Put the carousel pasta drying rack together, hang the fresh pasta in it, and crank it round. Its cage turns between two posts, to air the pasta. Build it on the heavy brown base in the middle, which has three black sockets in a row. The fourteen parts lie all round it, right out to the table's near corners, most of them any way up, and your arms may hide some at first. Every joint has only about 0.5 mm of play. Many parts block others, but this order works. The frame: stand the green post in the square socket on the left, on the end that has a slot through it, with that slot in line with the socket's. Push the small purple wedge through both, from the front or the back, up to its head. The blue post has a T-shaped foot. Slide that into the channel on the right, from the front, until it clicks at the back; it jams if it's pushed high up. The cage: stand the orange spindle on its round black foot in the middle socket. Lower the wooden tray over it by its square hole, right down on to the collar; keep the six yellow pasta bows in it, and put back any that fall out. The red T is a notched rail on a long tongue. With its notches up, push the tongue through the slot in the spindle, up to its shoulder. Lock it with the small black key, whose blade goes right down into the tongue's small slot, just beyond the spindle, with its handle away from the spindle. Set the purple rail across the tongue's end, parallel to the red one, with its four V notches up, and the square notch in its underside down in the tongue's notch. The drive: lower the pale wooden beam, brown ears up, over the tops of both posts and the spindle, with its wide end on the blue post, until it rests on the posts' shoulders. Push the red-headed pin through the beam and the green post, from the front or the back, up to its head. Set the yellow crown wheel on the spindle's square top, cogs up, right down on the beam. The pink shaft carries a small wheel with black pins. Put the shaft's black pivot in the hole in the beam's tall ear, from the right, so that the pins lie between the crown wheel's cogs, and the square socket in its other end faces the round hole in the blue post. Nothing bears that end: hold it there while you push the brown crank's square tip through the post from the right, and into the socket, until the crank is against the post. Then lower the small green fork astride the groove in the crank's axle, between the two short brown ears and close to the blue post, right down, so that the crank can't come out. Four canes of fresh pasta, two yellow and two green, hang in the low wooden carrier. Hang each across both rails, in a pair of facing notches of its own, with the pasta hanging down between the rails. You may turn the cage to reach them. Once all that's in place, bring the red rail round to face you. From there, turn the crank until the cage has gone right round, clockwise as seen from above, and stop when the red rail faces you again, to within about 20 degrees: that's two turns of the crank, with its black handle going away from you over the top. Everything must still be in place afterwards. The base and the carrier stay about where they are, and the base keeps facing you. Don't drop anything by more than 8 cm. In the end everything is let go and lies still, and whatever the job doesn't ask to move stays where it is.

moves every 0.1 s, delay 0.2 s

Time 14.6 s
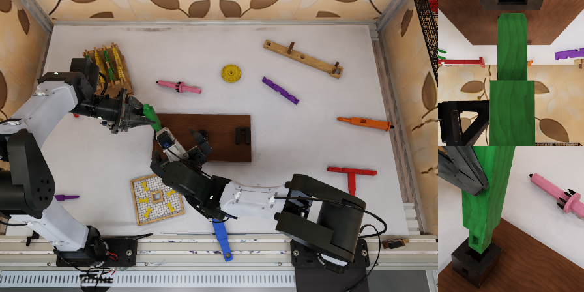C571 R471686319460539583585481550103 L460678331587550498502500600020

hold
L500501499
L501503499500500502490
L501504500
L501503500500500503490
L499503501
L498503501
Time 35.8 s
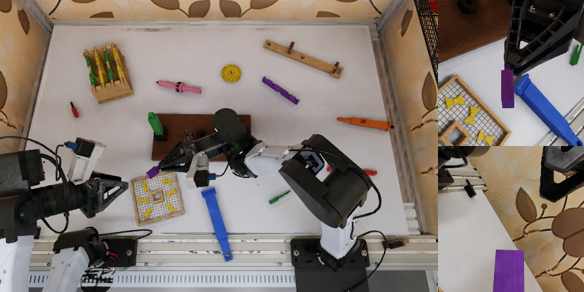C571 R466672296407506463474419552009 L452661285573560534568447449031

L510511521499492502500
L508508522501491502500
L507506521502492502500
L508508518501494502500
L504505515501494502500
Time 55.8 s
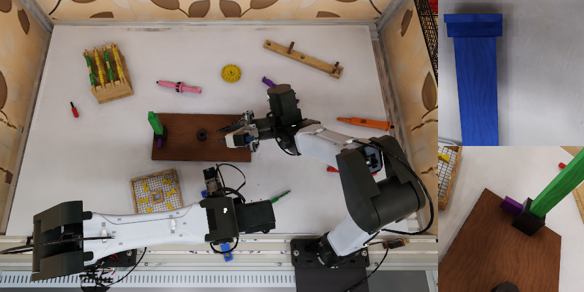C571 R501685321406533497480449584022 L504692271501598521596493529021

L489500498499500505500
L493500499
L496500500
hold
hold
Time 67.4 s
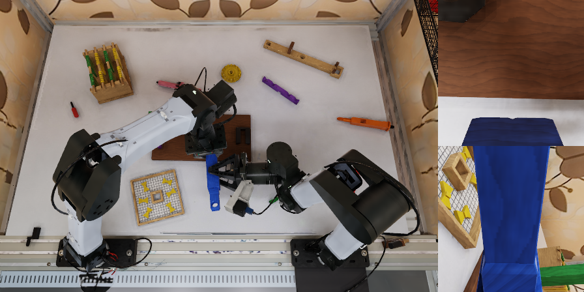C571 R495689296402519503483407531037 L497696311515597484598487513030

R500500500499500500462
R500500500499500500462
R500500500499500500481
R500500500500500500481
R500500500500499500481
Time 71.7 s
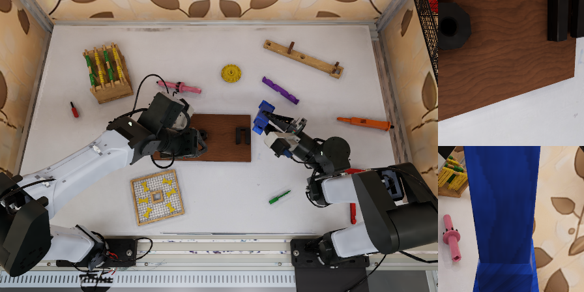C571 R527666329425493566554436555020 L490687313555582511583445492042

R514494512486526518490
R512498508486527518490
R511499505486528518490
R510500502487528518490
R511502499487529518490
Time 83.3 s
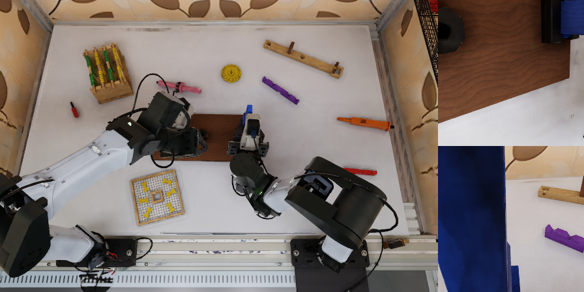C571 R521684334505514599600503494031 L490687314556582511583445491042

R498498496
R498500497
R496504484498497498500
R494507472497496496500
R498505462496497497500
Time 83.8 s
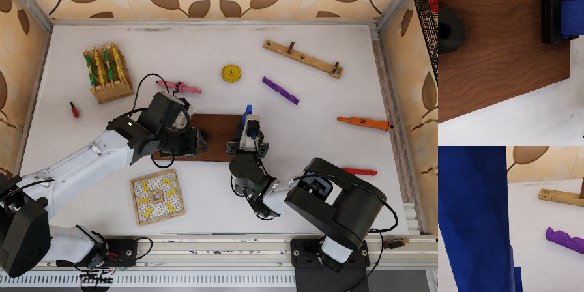C571 R520683333505513599600504494031 L490687314556582511583445491042

R504500461497501500500
R520501469496507503500
R531508476493512505500
R545515486491517506500
R551519490489520506500
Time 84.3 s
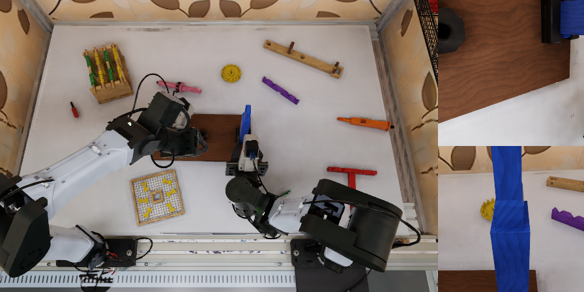C571 R521683319503516599600506496031 L490687314556582511583445491042

R541519493491515503500
R544520494489516503500
R547519495489517505500
R539513496491514504500
R539511498490515506500
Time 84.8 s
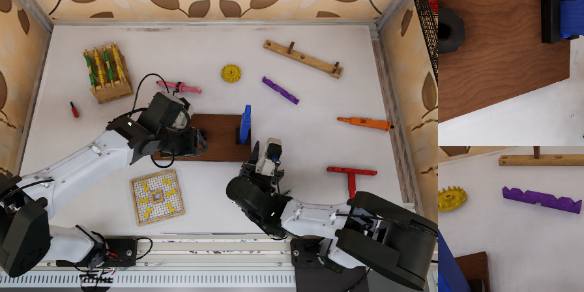C571 R535687317520526594596515476031 L490687314556582511583445491042

R540512499488516507500
R532510500490513506500
R535510500489514507500
R537511501487515508500
R544508505486518511500
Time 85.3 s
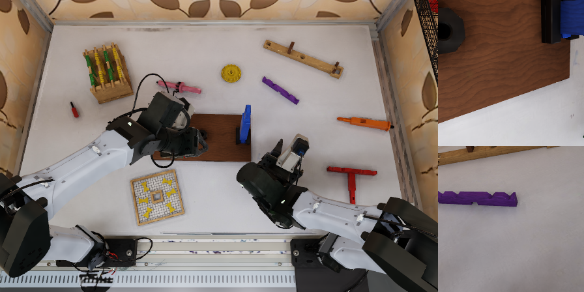C571 R548689318534536587588520457031 L490687314556582511583445491042

R545506506486519512500
R543506506485518512500
R541506507484518512500
R538505508484518513500
R536504509484517514500
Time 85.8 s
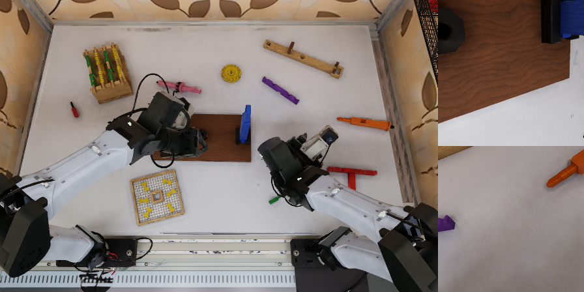C571 R567689323550553569568526431031 L490687314556582511583445491042

R535506508483517513500
R535506507482517513500
R533504506482517514500
R532502506482518515500
R530500504482518515500
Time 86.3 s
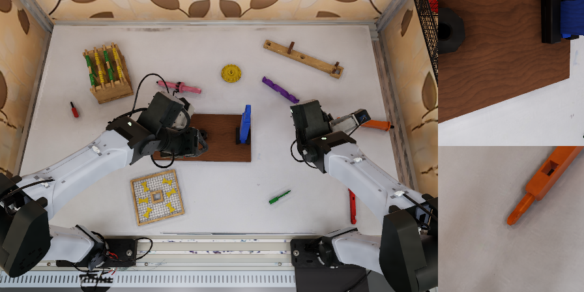C571 R582687332555568548543526414031 L490687314556582511583445491042

R528499503481518515500
R525498499481518515500
R523498497481518515500
R520497493481517514500
R518497490481517514500
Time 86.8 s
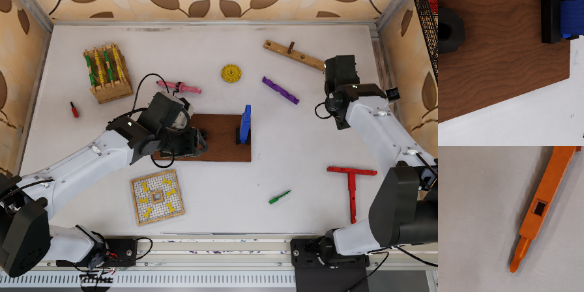C571 R595682342551582526516521404031 L490687314556582511583445491042

R516496487482516513500
R514496485482515513500
R510497483483513512500
R507498482484511511500
R503500480485509509500
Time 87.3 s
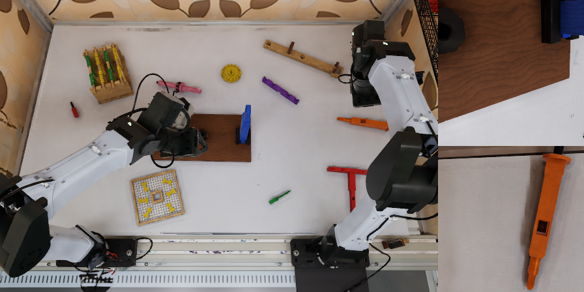C571 R603677347543590509495512401031 L490687314556582511583445491042

R502501480487507507500
R500503480488505506500
R499504481490504505500
R499504483491503504500
R499504484492503503500
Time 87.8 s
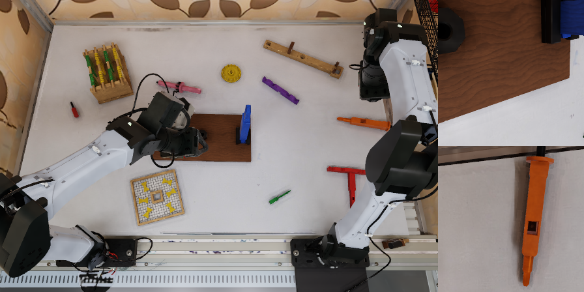C571 R605676346538592501489506401031 L490687314556582511583445491042

R500504486493502503500
R500504487493502503500
R500504488494502502500
R500503491495501502500
R499501494497501501500
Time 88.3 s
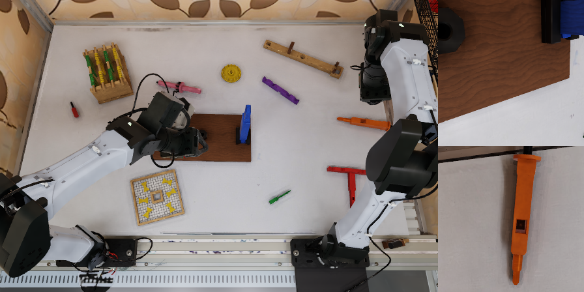C571 R605677344537593496487501401031 L490687314556582511583445491042

R499500497
hold
hold
hold
hold
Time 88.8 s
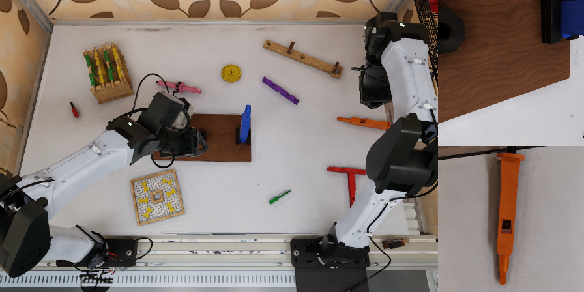C571 R604677342535593493486498401031 L490687314556582511583445491042

R500511501499500494505
R499523501498501489505
R502536501497502483500
R502540502497502481500
R504534505499502481500
R507526506501503482500
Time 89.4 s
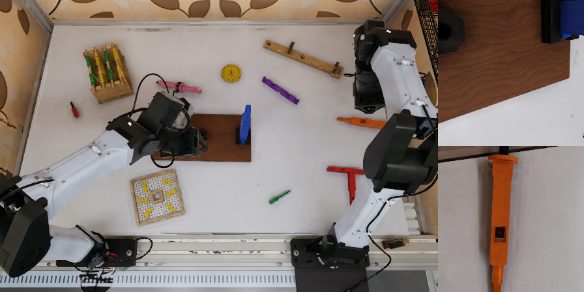C571 R603686341544589488484494401035 L490687314556582511583445491042

R508519506502502483500
R507516504501502485500
R505514502500501487500
R504512501500500489500
R503508499500500491500
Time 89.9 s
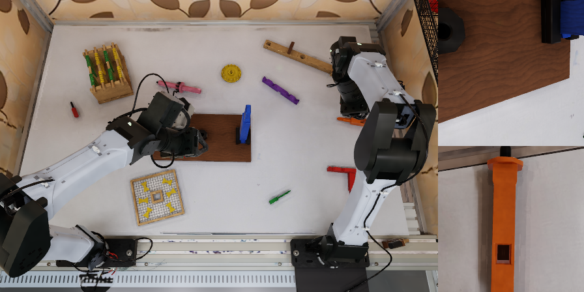C571 R605695343557581486480497402035 L490687314556582511583445491042

R503507499499500492500
R502508499499500492500
R502510499498499492500
R501509499499499492500
R501506498499499493500
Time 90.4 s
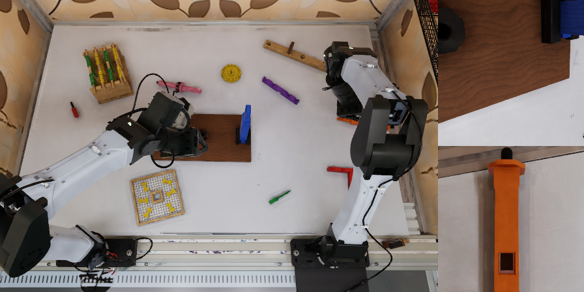C571 R605698343561577485479498402035 L490687314556582511583445491042

R501504498499499494500
R501502498499499495500
R501502497498498496500
R501502497498498496500
R501502497498498497500
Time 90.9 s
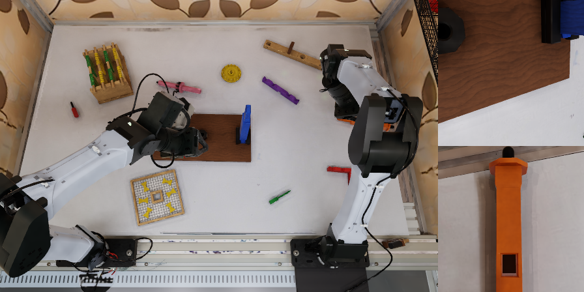C571 R605699343564576485478499402035 L490687314556582511583445491042

R500501498498498497500
hold
hold
hold
hold
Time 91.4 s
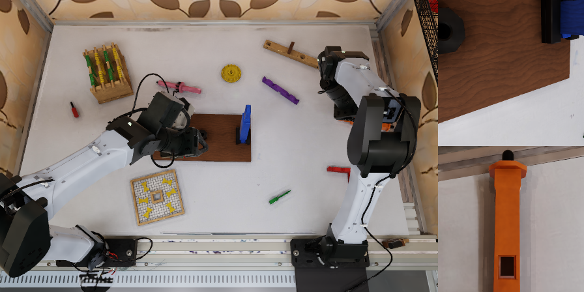C571 R605699343566573485480499402035 L490687314556582511583445491042

hold
hold
R511505498
R521510496501501500500
R527515495
R528513498
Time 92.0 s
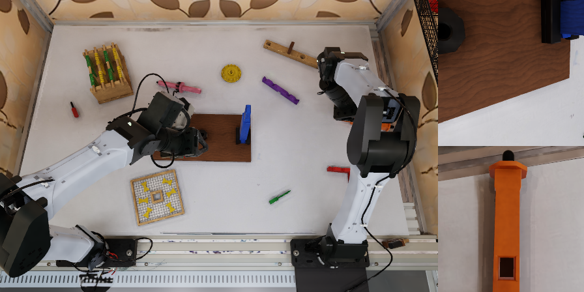C571 R606701342566573485480497402035 L490687314556582511583445491042

R520507503503499499500
R514505505503498499500
R511506505503498499500
R510504504
R510504503
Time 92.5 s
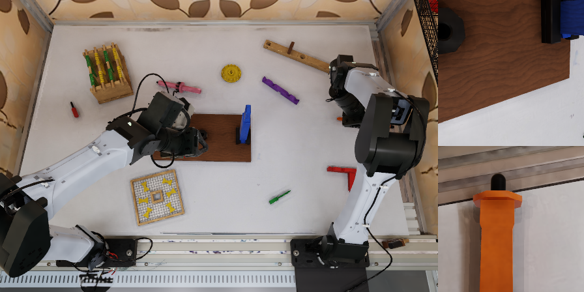C571 R614707340567573484480497402035 L490687314556582511583445491042

R511503502
R511504501
R509504501
R509505501
R509506500
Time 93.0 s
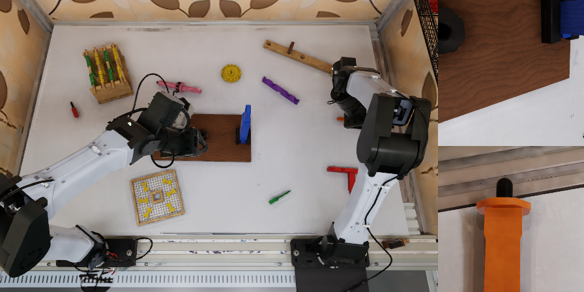C571 R616709340567573486480499402035 L490687314556582511583445491042

R508504500
R507502500
R505500502
R504499501
R504499500
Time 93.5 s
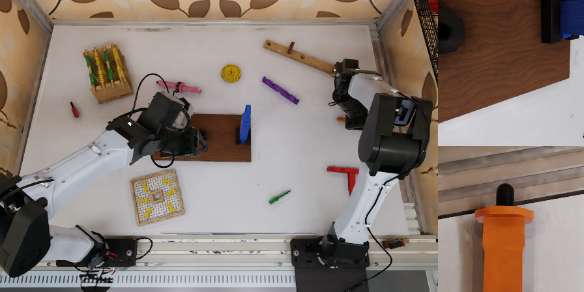C571 R618710340567573486480499402035 L490687314556582511583445491042

R504499500
R503500500
R502500500
hold
hold
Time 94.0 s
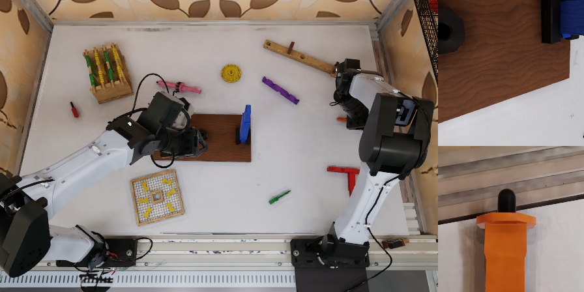C571 R618710340567573486480500402035 L490687314556582511583445491042

hold
R500499500500500500465
R500499500500500500465
R500500500500500501483
R500500500500500501483
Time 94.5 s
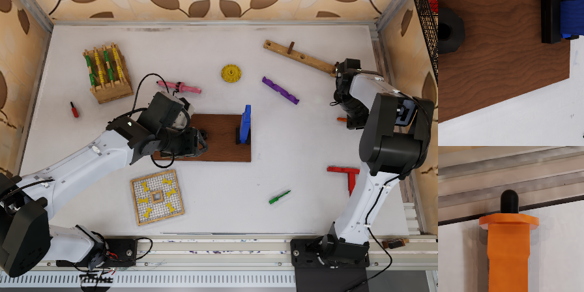C571 R619710340567573486480500402018 L490687314556582511583445491042

R500500500500500501483
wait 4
R498490501 L498487506500501501500
R498481501500499500490 L495475511500502501500
R494469503498495500490 L491458519499504502500
R490458508497491500490 L487453520497507503500
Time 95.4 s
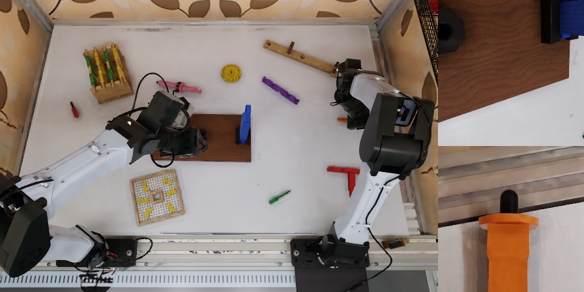C571 R619710339567573485480498402018 L490684316556582512583445491042

R487452513496487500490 L483461516495509504500
R483451517496484500490 L481473509492510505500
R482457514495483500490 L480485502490510505500
R482461512493482500490 L478489504490510504500
R482461511492481500490 L476490509491511502500
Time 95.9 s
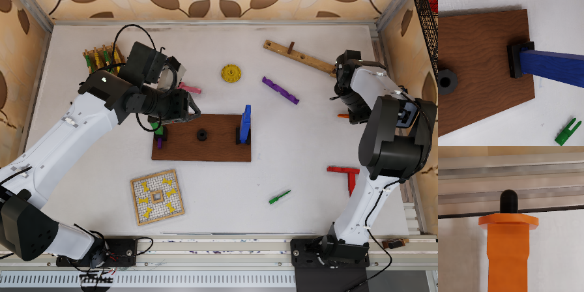C571 R615700342567573489494490401018 L485663329556582513583446486042

R483462512494483500490 L478492509491510501500
R482460513494482500490 L476502511492511499500
R481459513493481499490 L474511510492512498500
R483462511494483499490 L477514507492511498500
R480461511493481499490 L478521508493510497500
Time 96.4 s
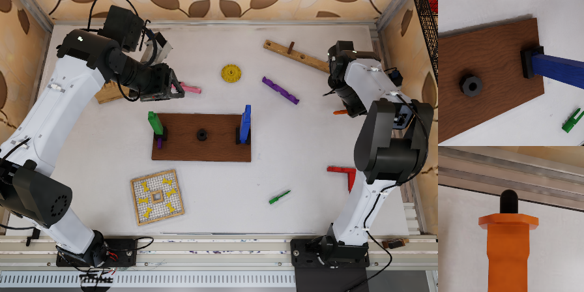C571 R609693346568573494515478404018 L475658339556582506582446482042

R478458511492479499490 L481525507495510495500
R483463510495483499490 L489520502496508495500
R481461510495482498490 L491521502496507495500
R480461509494480498490 L493522501496506495500
R475458511492477498490 L494524500496506495500
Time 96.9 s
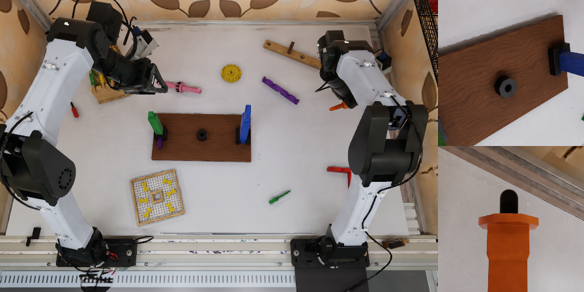C571 R601685349568573500536466413018 L465664345558581501580443479042

R472456512492475497490 L494525500495504495500
R472455511491474497490 L498519498496504496500
R473457509491474496490 L502512497497503497500
R474458508490475496490 L504509496497503497500
R473459508491475496490 L504508495496502497500
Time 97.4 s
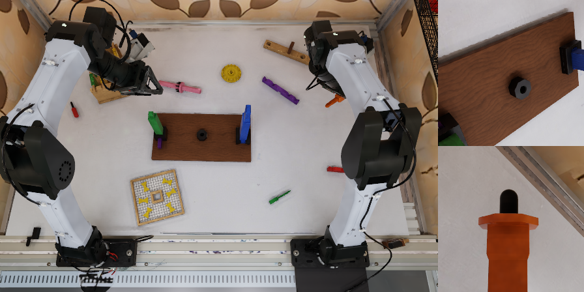C571 R591677353568573509559454434018 L462669346560580498578442476042

R473460507491475495490 L504508494496502497500
R473464506490474495490 L504508494496502497500
R473466504490474494490 L503508495496502498500
R473466505491474494490 L503506497497501499500
R472467505491475493490 L502503498
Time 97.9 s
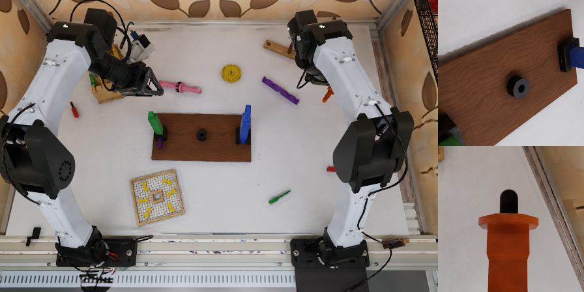C571 R580669356566573518573443464018 L463670345561579496576440476042

R472467505492475493490
R471469505492475493490
R472474503491475492490
R472476503491474492490
R472477503491474492490
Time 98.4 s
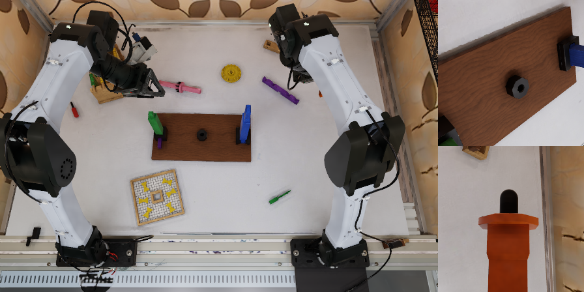C571 R569663357563573527576435497018 L463671345562578495575439476042

R480480503495482494490
R481479503496483494490
R482481503497485494490
R482483503497485494490
R485486503499489496490
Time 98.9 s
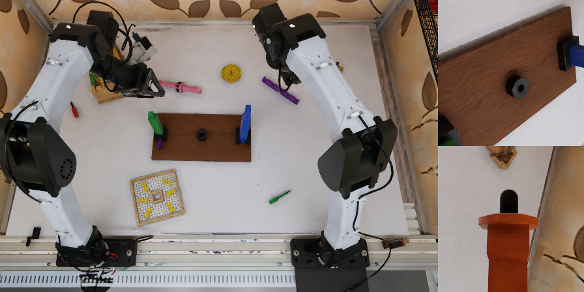C571 R561659357561572534568431524018 L463671345562578495575439476042

R487488503499490496490
R489488503500491497490
R487488503500491497490
R486488503501491497490
R486488503501491497490
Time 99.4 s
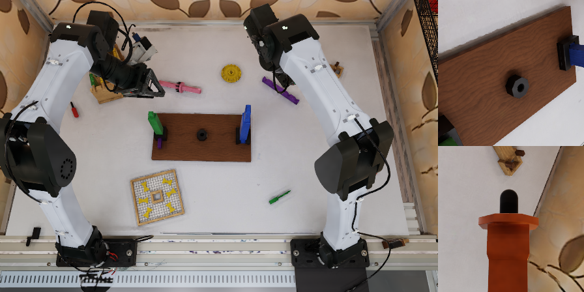C571 R557658357559572536561430537018 L463671345562578495575439476042

R487488503501491497490
R490488504502494498490
R493488504503496499490
R495488504504498500490
R495489504504499500490
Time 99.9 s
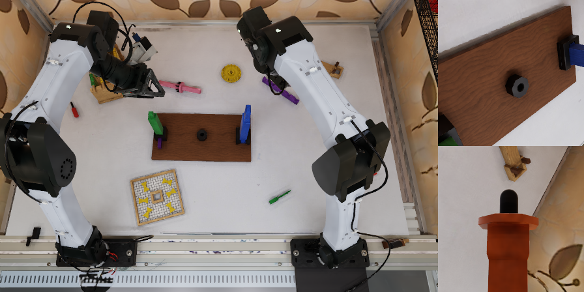C571 R554658357558572538556430545018 L463671345562578495576439476042

R495490504505499500490
R495490504505499500490
R496493503504499500490
R497494503503500501490
R498495502
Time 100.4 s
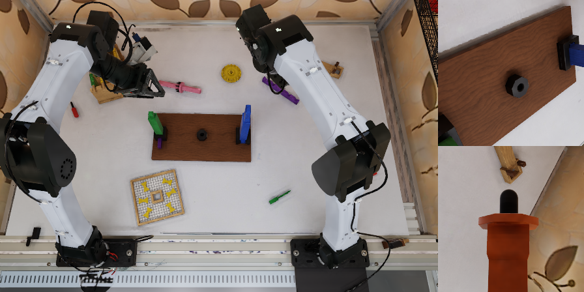C571 R553656357558571540555429545018 L463671345562578495576439477042

R499496502
hold
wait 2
R491500499497493497490
R481499498494486495490
R474499497491480492490
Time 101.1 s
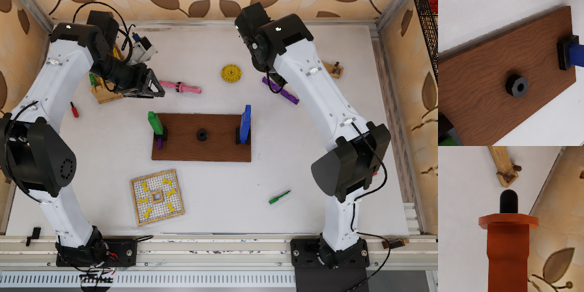C571 R553655358558570542555429544018 L463671345562578495576439477042

R471499496489477490490
R473500496489476489490
R474500496489475488490
R474502496489475488490
R474502494489475487490
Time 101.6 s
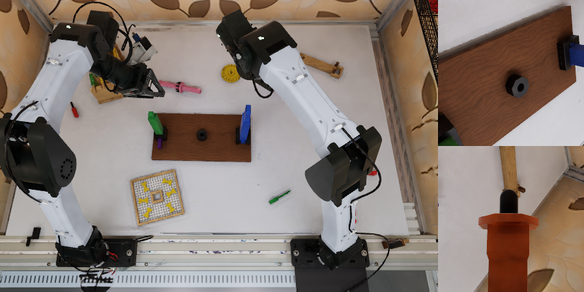C571 R541654356552569550533430563018 L463671345562578495576439477042

R475502493489475487490
R475503492489475487490
R475503491490475486490
R475503490491475486490
R475503490491475486490
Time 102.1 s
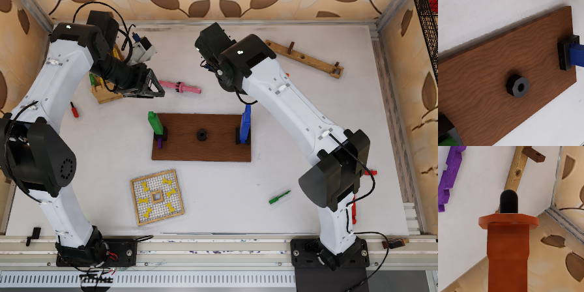C571 R529657354547569556501437578018 L463671345562579495576439477042

R476502489492475487490
R476500489493475487490
R477501488493475487490
R476501488494475487490
R476502488494475487490
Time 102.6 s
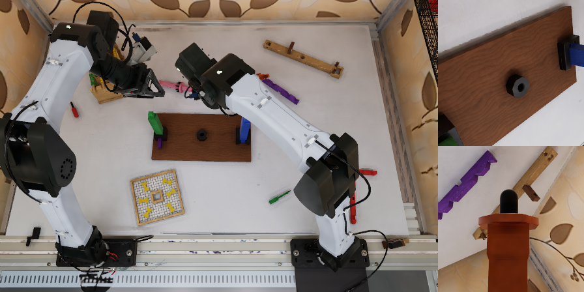C571 R518662350540568561466449579018 L463671345562579495576439477042

R476504487494475486490
R476505487495475486490
R476506486495475486490
R476506485495475486490
R476506485496476486490
